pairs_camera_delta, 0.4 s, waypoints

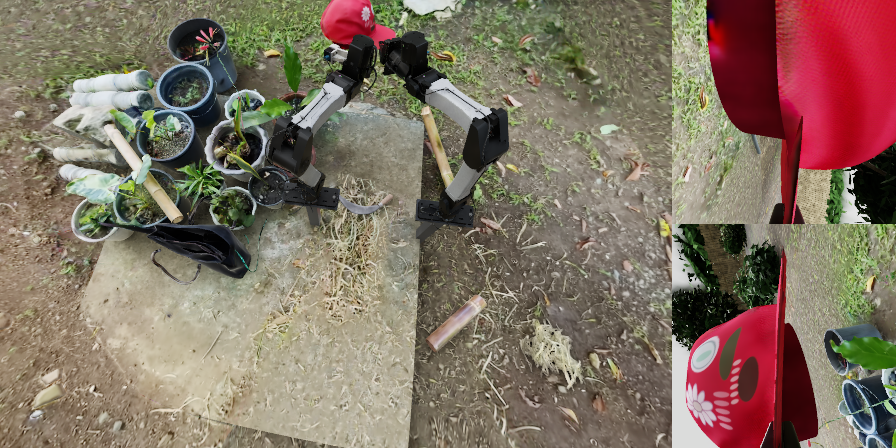R 146 -572 984, -41 -76 51, -3 57 82, 3. L 96 -561 975, 24 -80 55, 2 -56 -83, 3. Camera 1578, 1 -28 -96

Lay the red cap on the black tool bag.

R: position x=-2 y=+1 z=-2 rotation rx=-0.3 ry=-0.7 rz=-1.0 grip=+40 | L: position x=-2 y=-3 z=-2 rotation rx=+0.8 ry=+0.5 rz=-0.8 grip=-3
